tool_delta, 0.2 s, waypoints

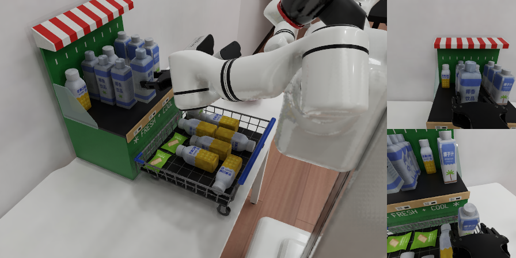R 37 616 874, -60 70 39, 56 1 83, 61. L -118 468 753, -86 30 42, 44 0 90, 49. Camera 783, 0 65 76, 100 0 0

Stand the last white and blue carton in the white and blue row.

R500501516499500500501 L500500500500500500460
